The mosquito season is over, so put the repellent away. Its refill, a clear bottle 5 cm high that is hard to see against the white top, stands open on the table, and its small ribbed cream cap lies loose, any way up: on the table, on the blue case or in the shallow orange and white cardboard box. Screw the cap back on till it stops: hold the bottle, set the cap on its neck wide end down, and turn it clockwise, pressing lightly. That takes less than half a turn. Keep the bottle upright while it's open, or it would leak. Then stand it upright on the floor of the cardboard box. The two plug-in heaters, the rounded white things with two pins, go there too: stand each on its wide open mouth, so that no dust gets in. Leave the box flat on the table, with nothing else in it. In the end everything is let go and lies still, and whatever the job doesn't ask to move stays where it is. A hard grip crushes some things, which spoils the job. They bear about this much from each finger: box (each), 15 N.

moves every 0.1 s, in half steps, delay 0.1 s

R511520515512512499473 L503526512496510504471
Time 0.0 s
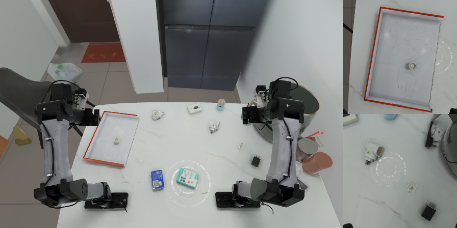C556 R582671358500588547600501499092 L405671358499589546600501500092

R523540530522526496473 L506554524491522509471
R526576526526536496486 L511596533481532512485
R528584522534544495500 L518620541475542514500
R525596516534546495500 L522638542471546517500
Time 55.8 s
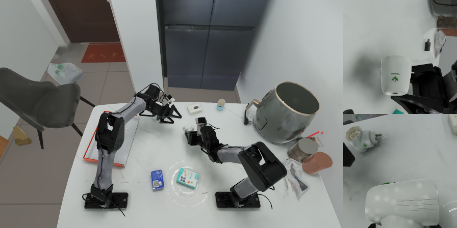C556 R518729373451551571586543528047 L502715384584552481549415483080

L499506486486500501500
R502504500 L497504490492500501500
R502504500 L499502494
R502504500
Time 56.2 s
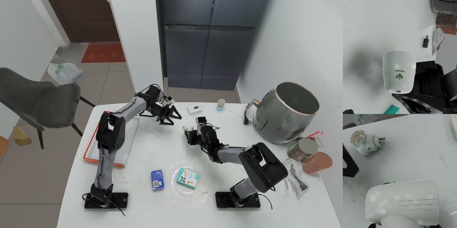C556 R517727373451550571585543529047 L502716382583551478549414489080

R502504500
R502504500
R502504500
R502504500
R502504500
R500504500
R500504498
hold
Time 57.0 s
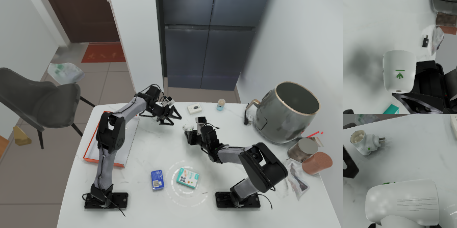C556 R517727373451550571585543529047 L502716382583551478549414489080

R502504500
R502504500
hold
R500504498
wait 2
L515498511510496495500
L532500521517490490500
L542502518519488488500
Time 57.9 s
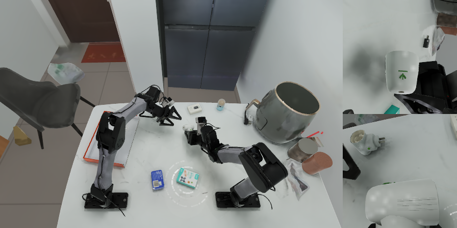C556 R517728373451550571586543529047 L501717382583551478550414490080

L551490514525488488500
L561478505527490488500
L564474500527490488500
L558474503523494490500
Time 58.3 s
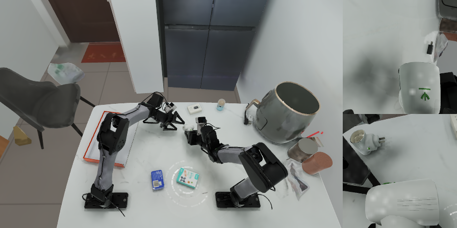C556 R517728373451550571586543529047 L506726381585549482549413493080

L553478503520496494500
L543478508518496496500
L537486507514498497500
L525488506512498499500
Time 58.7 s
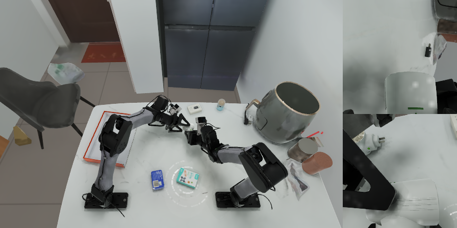C556 R517728373451550571586543529047 L514727378586548484546412489080

L513490507510498499500
L507490509510498499500
L507490509510498499500
L507490511510498499500
L507492509510498499500
L507490509510498499500
L507490509510498499500
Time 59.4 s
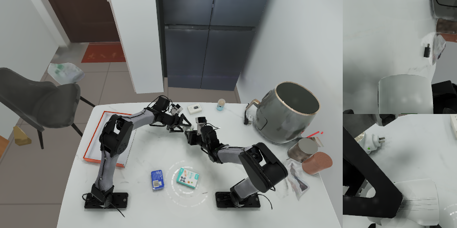C556 R517728373451550571586543529047 L515726378587547484546412489080

L507492509508498501460
L505492506506498499460
L504492504504498500460
R500496504 L501494508504498502460
